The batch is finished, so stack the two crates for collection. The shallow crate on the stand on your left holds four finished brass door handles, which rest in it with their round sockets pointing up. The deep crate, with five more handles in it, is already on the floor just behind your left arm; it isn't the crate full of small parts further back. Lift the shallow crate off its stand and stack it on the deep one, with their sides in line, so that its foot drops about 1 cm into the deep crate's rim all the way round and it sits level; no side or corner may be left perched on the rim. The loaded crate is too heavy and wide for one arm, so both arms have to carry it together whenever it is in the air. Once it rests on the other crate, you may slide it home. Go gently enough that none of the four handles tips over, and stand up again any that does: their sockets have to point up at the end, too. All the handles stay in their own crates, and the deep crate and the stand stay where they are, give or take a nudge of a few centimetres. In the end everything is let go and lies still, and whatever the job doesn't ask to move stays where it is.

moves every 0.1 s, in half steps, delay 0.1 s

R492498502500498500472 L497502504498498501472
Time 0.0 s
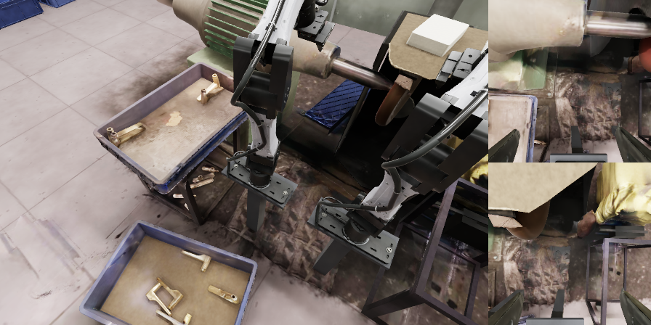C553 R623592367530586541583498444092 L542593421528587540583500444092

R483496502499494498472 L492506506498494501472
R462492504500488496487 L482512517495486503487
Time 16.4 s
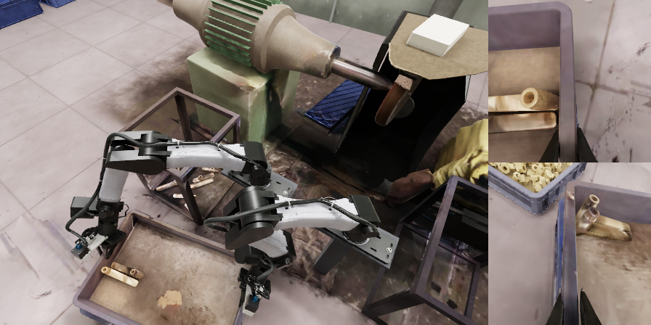C553 R499724279459564434409477534014 L385721316477579442408501538014

R495418469470490498490 L487464437468482503490
R492418459470488500490 L486462431469482505490
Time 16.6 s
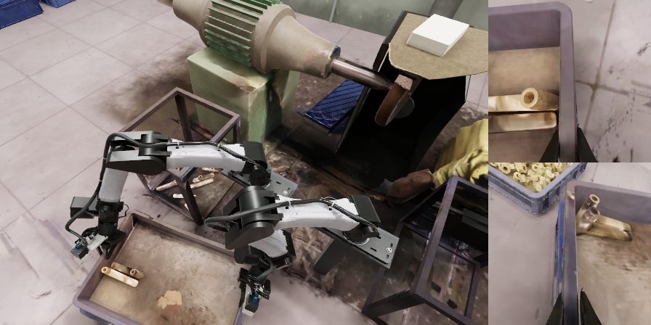C553 R499723279461564434408479534014 L385722315479578441408504538014

R487420455471490504490 L485454424470482507490
R478420446473490505490 L479448418473482510490
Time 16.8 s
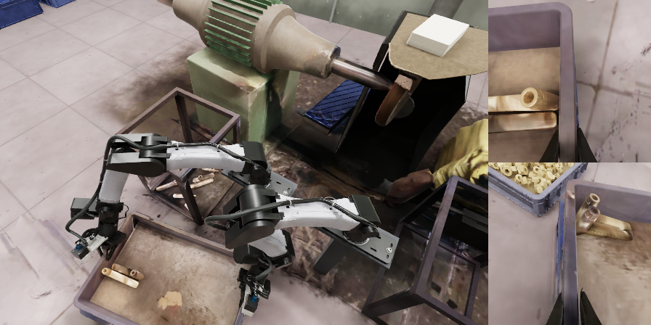C553 R499723279461564434408479534014 L385723315480578440408505538014

R471420441474492507490 L475444409474482511490
R470420439474492507490 L471440407475482513490
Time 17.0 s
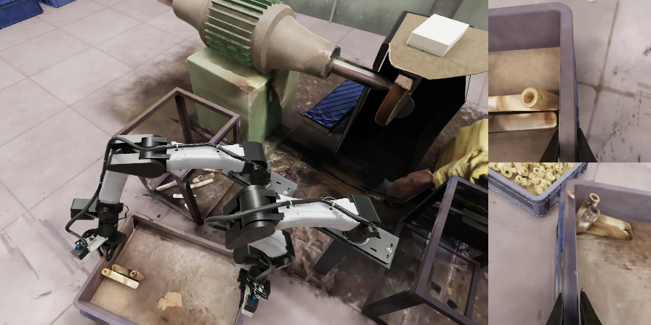C553 R499723278461564434408480534014 L384723314481577440408506538014

R468420440475492509490 L469436408475482513490
R477434451473492505490 L470438418474482516490
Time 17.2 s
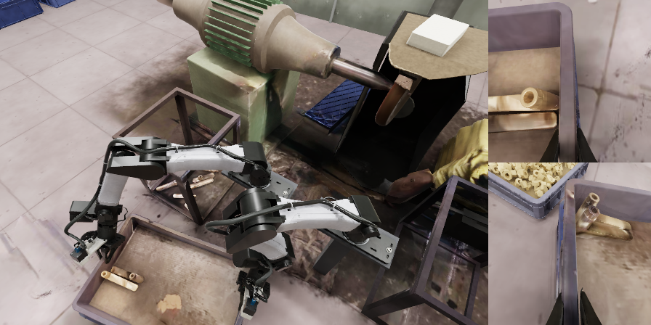C553 R499723276461564434408481535014 L384724312481577439408507538013

R487446462471492504490 L472440431473484517490
R489450470469492505490 L475444445472484515490
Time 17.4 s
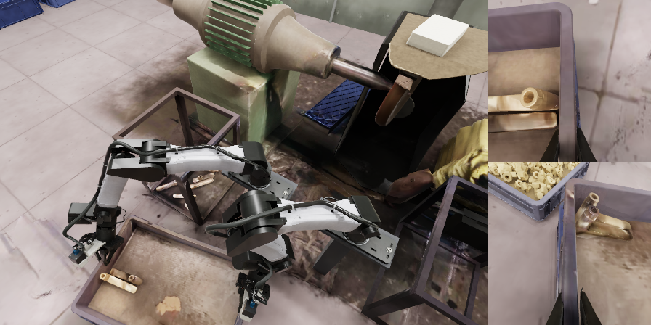C553 R499723275461564433408481535014 L384724312481577439408507538013

R487454475467492506490 L477450453470484516490
R492466481472490503490 L482466462473484514490
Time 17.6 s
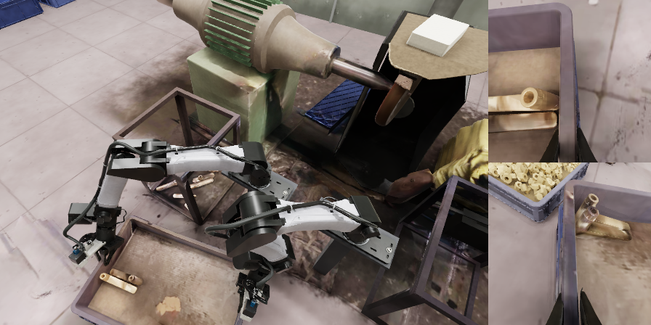C553 R498723275460562432409480535014 L384724311481576438408507537013

R495476491476490501490 L487480471477486512490
R498482496478494498490 L496494480482486509490
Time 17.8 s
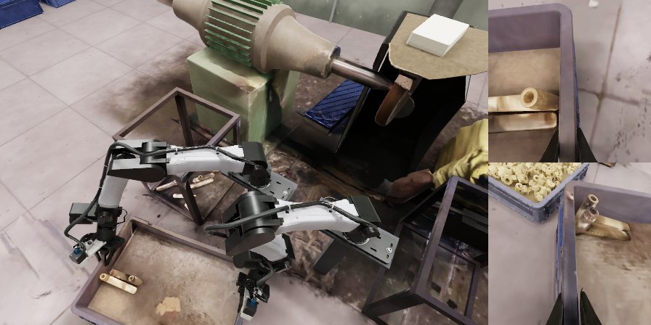C553 R498724276461560430408480535014 L383725311480574436407507537013

R503490501484496495490 L504508486487488505490
R501486497486496496490 L506504486489488506490
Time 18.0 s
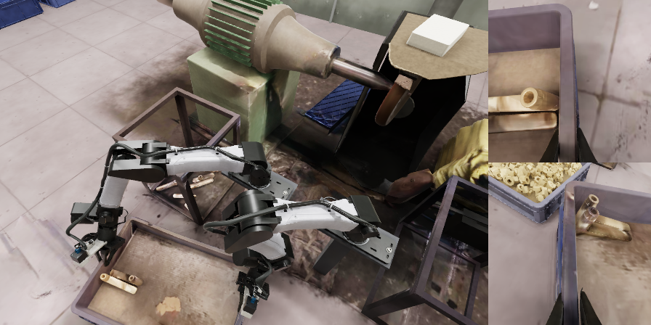C553 R499724276461559429408481534014 L383726311480574435407507536013

R500484496486498496490 L505500484489488506490
R502482495488498495490 L505500484491488505490
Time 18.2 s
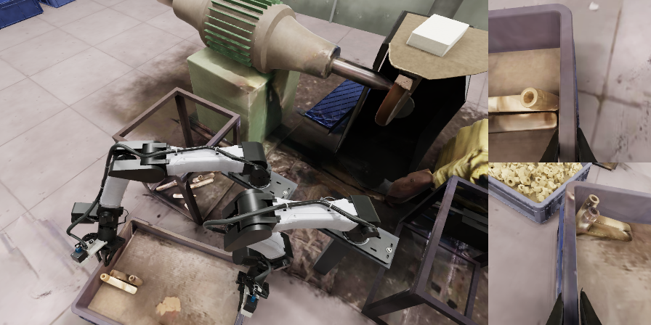C553 R499724276462559429408481534014 L383726311480573435407508536013

R500482496488498495490 L505500484491488505490
R500482496488498495490 L505500484491490505490
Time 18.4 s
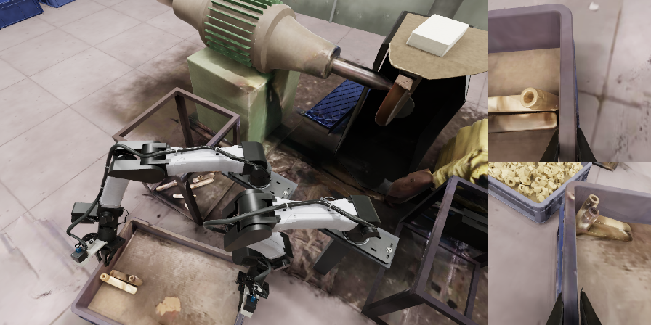C553 R499724276462559429408481534014 L383726311480573435407508536013

R500482496489498497490 L503498485491490505490
R502482495489500497490 L506498486491490505490
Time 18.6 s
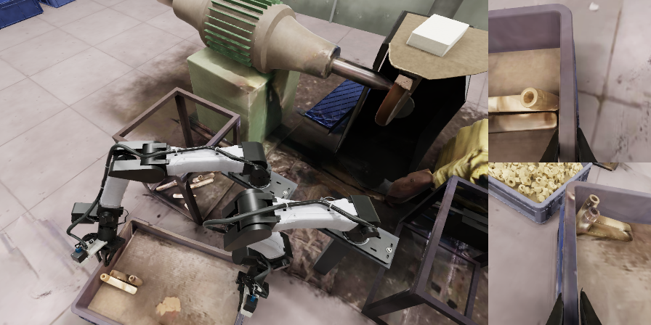C553 R499724276462559428408481534014 L383726311480573435407508536013

R502482495489500497490 L506498486491490505490
R502482495488500495524 L506498486491490505524
R502482495489500497524 L506498486491490505524
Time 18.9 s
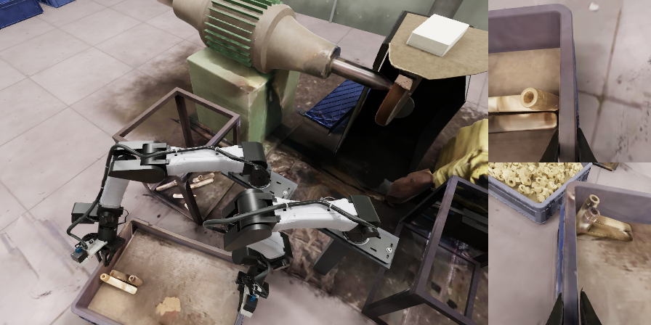C553 R498724276462558428408481534018 L383726311480573434407507536018

R503484496490500494518 L506500486493490504518
R517490498493500490500 L507504492496494500500
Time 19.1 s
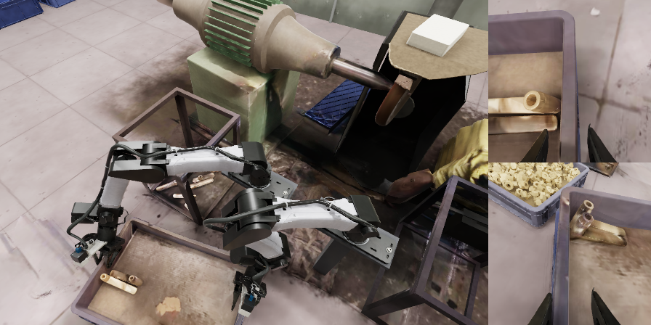C553 R496723276461556427408479533036 L383725310481571432406507533036

R520492499494502489500 L503506494
R521492500494502489500 L500502496
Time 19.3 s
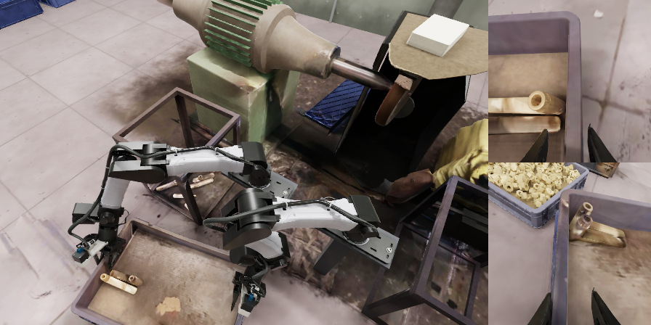C553 R496723276461555426408479533036 L384725310482570431406507532036

R513474500494502492528 L500486509503500501528
R506456499493500495528 L504472520504502500528
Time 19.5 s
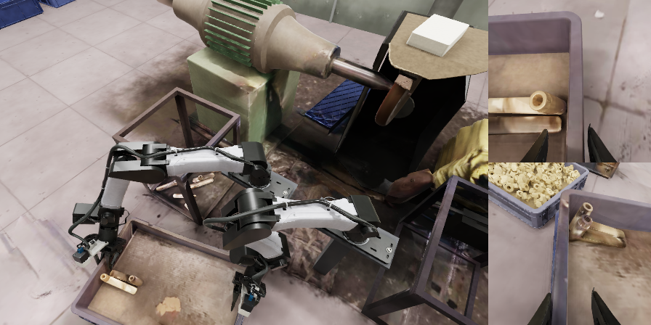C553 R496723276461555426408479533050 L384725310482570431405507532050

R504438500495502496514 L513452541504502500513
R507424501 L506420554504504503500
